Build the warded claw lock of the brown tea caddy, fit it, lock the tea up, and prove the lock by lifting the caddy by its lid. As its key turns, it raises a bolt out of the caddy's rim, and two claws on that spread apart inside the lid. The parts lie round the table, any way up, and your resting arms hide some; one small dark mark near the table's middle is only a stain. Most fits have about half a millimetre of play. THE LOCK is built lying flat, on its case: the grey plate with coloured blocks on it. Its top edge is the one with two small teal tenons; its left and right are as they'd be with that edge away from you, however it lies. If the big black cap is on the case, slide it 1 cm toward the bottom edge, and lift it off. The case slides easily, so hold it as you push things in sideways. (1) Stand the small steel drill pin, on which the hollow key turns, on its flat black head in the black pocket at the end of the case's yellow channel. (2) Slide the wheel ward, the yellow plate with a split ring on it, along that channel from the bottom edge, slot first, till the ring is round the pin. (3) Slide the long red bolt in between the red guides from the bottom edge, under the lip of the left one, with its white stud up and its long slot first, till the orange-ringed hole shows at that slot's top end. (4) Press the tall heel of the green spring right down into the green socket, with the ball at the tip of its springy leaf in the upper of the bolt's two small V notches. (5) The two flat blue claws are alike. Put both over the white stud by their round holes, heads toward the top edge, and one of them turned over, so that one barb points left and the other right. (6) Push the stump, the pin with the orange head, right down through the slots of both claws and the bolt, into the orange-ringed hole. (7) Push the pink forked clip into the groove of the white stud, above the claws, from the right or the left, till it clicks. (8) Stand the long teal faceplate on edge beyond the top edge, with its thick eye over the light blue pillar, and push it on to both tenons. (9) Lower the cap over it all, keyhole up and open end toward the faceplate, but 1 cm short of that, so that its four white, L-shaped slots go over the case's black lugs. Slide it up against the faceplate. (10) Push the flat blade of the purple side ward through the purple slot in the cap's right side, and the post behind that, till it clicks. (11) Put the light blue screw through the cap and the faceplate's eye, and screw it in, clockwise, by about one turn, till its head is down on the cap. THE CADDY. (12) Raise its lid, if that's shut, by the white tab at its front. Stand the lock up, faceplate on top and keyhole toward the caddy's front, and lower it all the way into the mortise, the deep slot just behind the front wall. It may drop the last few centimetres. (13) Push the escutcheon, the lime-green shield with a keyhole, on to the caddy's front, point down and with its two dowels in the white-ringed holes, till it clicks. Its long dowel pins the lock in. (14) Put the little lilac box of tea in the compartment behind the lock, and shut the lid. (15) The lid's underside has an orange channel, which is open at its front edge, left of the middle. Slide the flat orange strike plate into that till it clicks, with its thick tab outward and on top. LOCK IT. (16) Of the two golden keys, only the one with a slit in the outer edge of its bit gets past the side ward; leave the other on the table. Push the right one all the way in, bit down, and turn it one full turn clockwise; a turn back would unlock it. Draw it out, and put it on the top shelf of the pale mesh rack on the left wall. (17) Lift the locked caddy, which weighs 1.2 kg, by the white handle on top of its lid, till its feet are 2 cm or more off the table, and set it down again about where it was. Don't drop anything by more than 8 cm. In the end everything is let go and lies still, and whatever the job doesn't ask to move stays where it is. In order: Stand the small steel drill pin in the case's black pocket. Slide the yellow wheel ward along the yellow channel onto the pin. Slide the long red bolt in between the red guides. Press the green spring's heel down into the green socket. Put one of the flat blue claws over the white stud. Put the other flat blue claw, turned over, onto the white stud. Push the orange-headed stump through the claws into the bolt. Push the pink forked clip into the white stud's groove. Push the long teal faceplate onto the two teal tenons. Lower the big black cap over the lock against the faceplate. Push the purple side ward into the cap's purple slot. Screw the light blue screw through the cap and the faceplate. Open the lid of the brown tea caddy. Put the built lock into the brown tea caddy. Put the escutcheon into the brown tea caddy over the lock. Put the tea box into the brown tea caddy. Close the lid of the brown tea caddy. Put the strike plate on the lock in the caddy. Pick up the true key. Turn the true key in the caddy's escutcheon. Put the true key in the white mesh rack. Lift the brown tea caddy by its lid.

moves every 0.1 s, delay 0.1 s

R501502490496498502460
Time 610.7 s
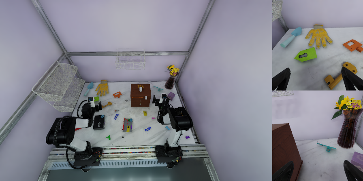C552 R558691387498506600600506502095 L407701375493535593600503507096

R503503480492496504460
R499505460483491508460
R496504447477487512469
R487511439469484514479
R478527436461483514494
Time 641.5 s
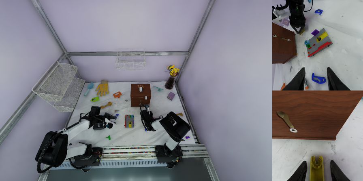C552 R526721360499559580600498502043 L461704330580556519475561425040

R495510505
R494508504
R494505502500497501500
R493503502500497501494
R493503501499497501494
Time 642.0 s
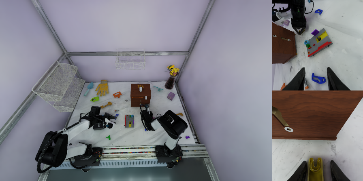C552 R526723362500559581600498502042 L461704330580556519475561425040

R494504500499498501488
R494505500499498501488
R495504500499498501488
R496502501499498501488
R497500501499499501488
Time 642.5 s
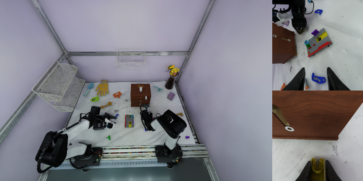C552 R526724362498559580600499503021 L461704330580556519475561425040

R498500500499499500488
R499500500500500500494
R500501499499500500494
R501501499499500499494
R501501500500500500504
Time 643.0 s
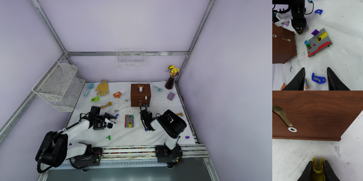C552 R525724362497560580600500504021 L461704330580556519475561425040

hold
hold
R500497499 L504501503495499502465
R500493500 L508503506489499503465
R499476498 L518505515478498509485
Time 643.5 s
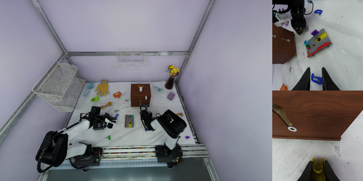C552 R525724362497560580600500504021 L462705330580557517474559424011

R498460497 L524504523470496513500
R483452480497501502500 L527506525465495519500
R470457462493503502500 L525510520461494523500
R462478441489504499500 L522514513459494527500
R469495432487508496500 L519516509458495530500
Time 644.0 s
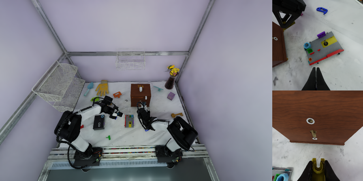C552 R514707356490559580599505509021 L475707342570572495467525409001

R477507430491511493500 L516519503461496532500
R480509434497512493500 L513521499463496533500
R480516438504511493500 L503524488472497525500
R480518443509510495500 L494525481481497517500
R487521460512509498500 L487521478487498511500
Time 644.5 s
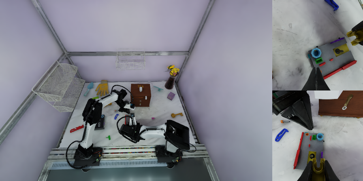C552 R492712324492567573599500511021 L487717349546582465468479408001

R492522476513508501500 L489518486492498507500
R503518496511508501500 L492516492495499505500
R506512508509507502500 L493517494495499504500
R504503510508505503500 L494514496497499503500
R504499509507504502500 L495512497497499503500
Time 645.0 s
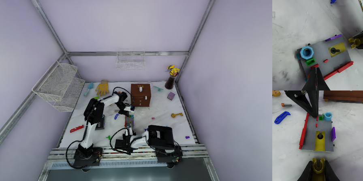C552 R489721317495563577600498508021 L486720346543582462470473408001

R508499508506503500500 L495510497498499503500
R511499507506503498500 L495510498498500504500
R511499506505503498500 L493512498498500505500
R512498506505503497500 L491515498498500505500
R512499506505503497500 L489519498498500507500
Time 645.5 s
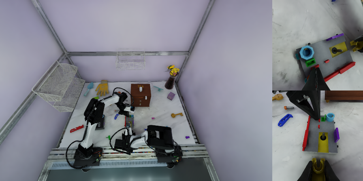C552 R488721317493562578600502507021 L485721346543582462470473408001

R511499505505502497500 L487523498498500508500
R508500503503502497500 L484529498498501510500
R505499502 L482534498499501512500
R502499501 L483534497499501512500
L483534497498501512500
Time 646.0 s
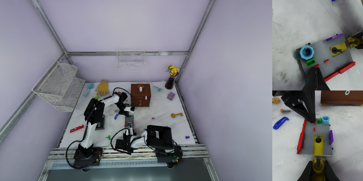C552 R490721319497558581600500504021 L485722346543582462470473408001

L482533498498501512500
L482533498499501511500
R498499499 L483533498499501511500
R498499499 L483533498499501511500
R497499499 L483533498499501511500
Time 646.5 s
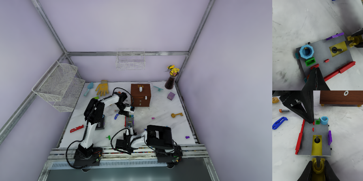C552 R491721319497558581600499504021 L485722346543582462471473408001

R497499499 L483533498499501511500
R497499499 L483533498499501511500
L484533498499501511500
L484532498499501511500
L484532498499501511500
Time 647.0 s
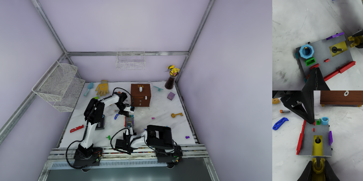C552 R490721319497558581600499504021 L485722346542582462471473408001

L483532498499501511500
R499501501 L483532498499501511500
R498502503 L483533498499501511500
R498503503 L483533498499501511500
R498503503499500500500 L484532498499501511500
R499503502 L483533498499501511500
R498503502 L483532498499501511500
R498503501 L483532498499501511500
R498503501 L484532498499501511500
R498503500 L484532498499501511500
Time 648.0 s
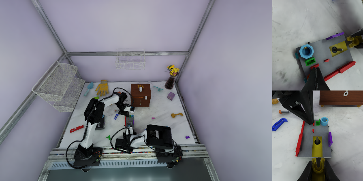C552 R491721320498558581600499503021 L485722346542582462471473408001

R498502499 L483532498499501511500
R498501499 L483532498499501511500
L483532498499501511500
L484532498499501511500
L484532498499501511500
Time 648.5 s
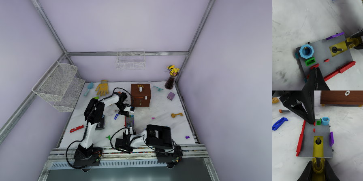C552 R490721320498559581600499504021 L485722346542582462471473408001

L483532498499501511500
L483532498499501511500
R501501500499500500500 L483532498499501511500
R501501501498500500500 L483532498499501511500
L484532498499501511500
R500501501498501501500 L484532498499501511500
L483532498499501511500
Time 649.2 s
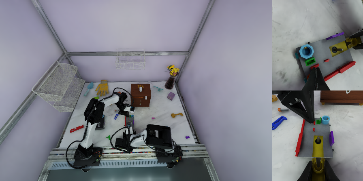C552 R490722320498560580600499504021 L485722346542582462471473408001

L483532498499501511500
L483532498499501511500
L483532498499501511500
L484532498499501511500
L484532498499501511500
L484532498499501511500
L484532498499501511500
R500498500 L483532498499501511500
R499497499502500501500 L483532498499501511500
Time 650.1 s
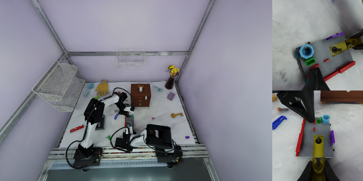C552 R490722320498561579600499503021 L485722346542582462471473408001

R499496499 L483533498499501511500
R499496499 L484532498499501511500
R500496500 L483532498499501511500
R500496501 L483532498499501511500
R500496501 L483532498499501511500
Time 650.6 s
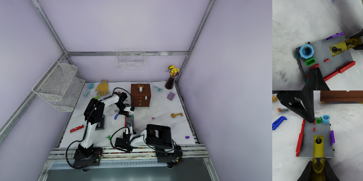C552 R490722320498561579600500503021 L485722346542582462471473408001

R500496501 L483532498499501511500
R500496501 L484532498499501511500
R501496501 L484532498499501511500
R501496501 L483532498499501511500
R501497501 L483532498499501511505
R500497500 L483532498499501511500
R500498500 L483532498499501511500
L484532498499501511500
L484532498499501511500
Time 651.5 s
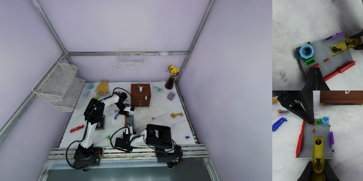C552 R490722320498560580600500502021 L485722346542582462471473408001

L483532498499501511500
L483532498499501511500
L483533498499501511500
L483532498499501511500
R501501500 L483532498499501511500
R501501502 L483532498499501511500
R501501503 L484532498499501511500
R502501504 L484532498499501511500
R502501505 L483532498499501511500
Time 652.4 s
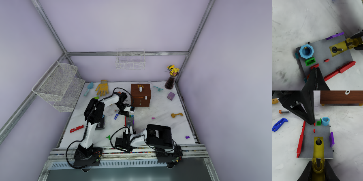C552 R490721320497560580600500503021 L485722346542582462471473408001

R502502505 L483532498499501511500
R501502506 L484532498499501511500
R501502508 L484532498499501511500
R501501508 L484532498499501511500
R500501507 L483532498499501511500
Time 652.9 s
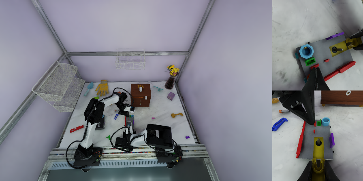C552 R490721321497560580600499504021 L485722346542582462471473408001

R500501505 L484532498499501511500
R500501505 L483532498499501511500
R500501505 L483532498499501511500
R500501505 L484532498499501511500
R500500504 L484532498499501511500
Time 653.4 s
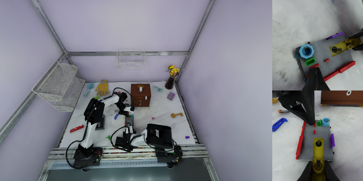C552 R490722322497560580600499504021 L485722346542582462471473408001

R500500503 L484532498499501511500
L484532498499501511500
L484532498499501511500
L484532498499501511500
L484532498499501511500
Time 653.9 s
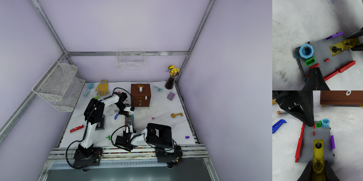C552 R490722323498560580600500503021 L485722346542582462471473408001

R500500500501500500509 L484532498499501511500
R500500502 L484532498499501511500
R500500505502500499500 L484532498499501511500
R500499508 L484532498499501511500
R500499510503500498500 L484532498499501511500
R500500511503500498500 L484532498499501511500
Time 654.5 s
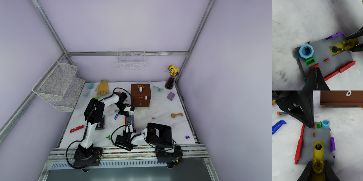C552 R490722324498559580600500503021 L485722346542582462471473408001

R500500513503500499500 L484532498499501511500
R500500515 L484532498499501511500
R500500517 L484532498499501511500
R499500516 L484532498499501511500
R499500511 L483532498499501511500
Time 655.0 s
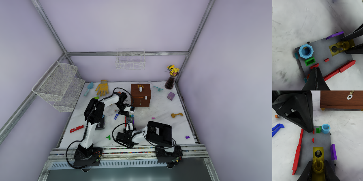C552 R490722328498559581600499504021 L485722346542582462471473408001

R498499511 L483532498499501511500
R499499512 L483532498498501511500
R499499513 L483532498498501511500
R499499513 L484532498499501511500
R498499511 L484532497498501511500
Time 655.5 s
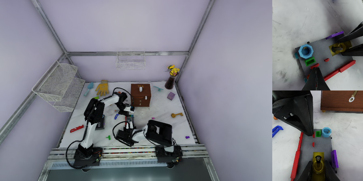C552 R490722331497559581600498505021 L485722346542582462471473408001

R499498510503502501500 L484532497498501511500
R499498510503502501500 L483532497498501511500
R499498508503502501500 L483532497498501511500
R499498508503502501500 L483532497498501511500
R499498507503503501500 L484532497498501511500
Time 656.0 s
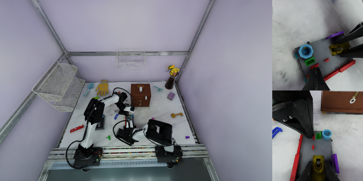C552 R490722332497559581600497505021 L485722346542582462471473408001

R499498507503503501500 L484532497498501511500
R499498506503503501500 L483532497498501511500
R499498506503502501500 L483532497498501511500
R499498506503502501500 L483532497498501511500
R499498506503502501500 L484532497498501511500
R499497504503502501500 L484532497498501511500
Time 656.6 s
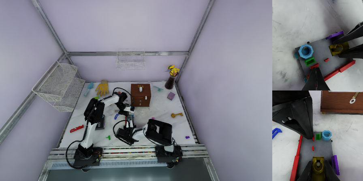C552 R490722333498558581600498504021 L485722346542582462471473408001

R499497503 L483532497499501511500
R499497502 L483532497498501511500
R499498502 L483532497498501511500
R499498501 L483532497498501511500
R499498501 L483532497499501511500
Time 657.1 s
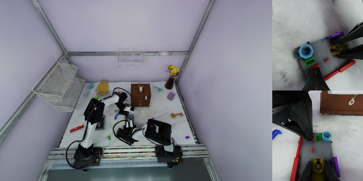C552 R490722334498557582600498504021 L485722346542582462471473408001

R499498501 L484532497498501511500
R499498501 L484532497498501511500
R499498501 L483532497499501511500
R499498501 L483532497499501511500
R499498501 L483532497498501511500
R499498501501500501514 L483532497498501511500
R499498501501500501509 L483532497498501511500
R500503497 L484532497498501511500
R502511491494496497500 L484532497498501511500
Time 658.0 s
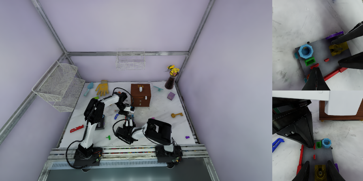C552 R489718337499552586600502500032 L485722346542582462471473408001

R503513490493496496500 L483532497498501511500
R504513491493496496500 L483532498498501511500
R504512491493497496500 L483532497498501511500
R503510493495497497500 L484532497498501511500
R501506495496498498500 L484532497498501511500
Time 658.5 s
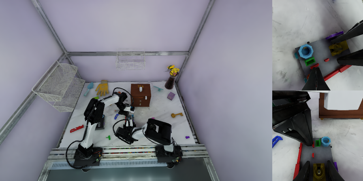C552 R490720335500555583600499501031 L485722346542582462471473408001

R500503497 L484532497498501511500
R499500498 L483532497498501511500
R499499499 L483532497498501511500
R499498500 L483532497498501511500
R499498500 L483532497498501511500
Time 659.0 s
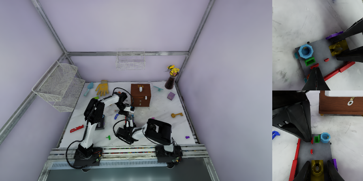C552 R490721334499557582600498502031 L485722346542582462471473408001

R499498501 L484532497498501511500
R499498501 L484532497498501511500
R499498501 L484532497498501511500
R499498501 L483532497498501511500
R499498501 L483532497498501511500
R499498501 L483532497498501511500
R499498501 L483532497498501511500
R499498501 L484532497498501511500
R499498501 L484532497498501511500
R499498501 L483532497498501511500
R499498500 L483532497499501511500
R499498500 L483532497498501511500
R499498500 L483532497498501511500
R499498501 L483532497498501511500
L484532497498501511500
L492516499499501506500
L499500501500500500500
R499498499 L499497500
R499497496 L498494500
R499491490 L492477499498498503500
R500486485 L486460497496495504500
R502469485500500499500 L477458481494485510500
R505455487499500498500 L469460465493475516500
R508465493499501497500 L461469456491467521500
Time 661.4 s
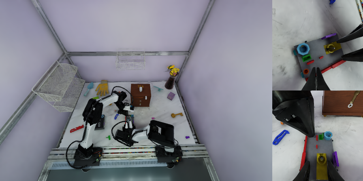C552 R488715330496557582600501505031 L482716343541583462478468408001

R510482497499502496500 L462479461492463523500
R512503498498502493500 L464488469493461523528
R512511498498501492500 L464492472493459523528
R508509499499501494500 L463492474493458523514
R506508499499501495500 L462491476494457523500
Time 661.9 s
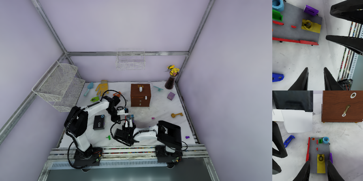C552 R489706329496557582600502504031 L468709327533589468528458414028

R505508500499501496500 L462492478495457523500
R503507500499500497500 L461493478495457523500
R501504500 L459494479495456522500
L457495479495456522500
L456495480495455522500
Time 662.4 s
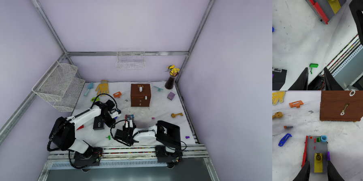C552 R490708329498558581600499504031 L454706317524595478578468446029

L456496481495455522500
R504498504490494494500 L455497483495455522500
R507496507479488489500 L454497484495455522500
R508493508471480488495 L454498485496455522500
R506489506467474491495 L454498486497455521500
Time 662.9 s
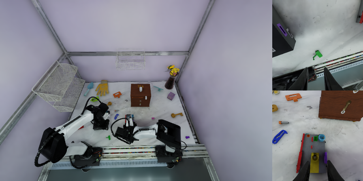C552 R493709331500566575599491508030 L442705313514598483598484491029

R503491499467466495495 L454498487498455521500
R501495495468460498495 L454498489498455521500
R499496493472455504495 L454499491499456521500
R496492492475452510495 L454500492499456521500
R492488492482450517495 L454500495500456521500
